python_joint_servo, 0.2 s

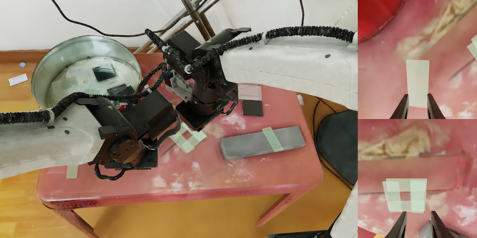R joints 38 112 79 -53 0 0, 293 -78 50, 6 4 -100, 62 -79 0, 33. L joints -53 100 58 -38 -9 -50, 218 64 35, 23 -4 -97, -4 -100 3, 25. Camera 10 3 582, 48 -6 -87, -7 -100 3
right.servo_j([0.671, 1.958, 1.381, -0.927, 0.004, 0.006])
right.gripper.move(0.033)
left.servo_j([-0.921, 1.739, 1.005, -0.664, -0.151, -0.871])
left.gripper.move(0.025)

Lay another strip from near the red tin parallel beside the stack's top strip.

right.servo_j([0.581, 1.816, 1.292, -0.994, 0.005, 0.011])
right.gripper.move(0.042)
left.servo_j([-0.968, 1.845, 1.214, -0.798, -0.189, -1.084])
left.gripper.move(0.019)
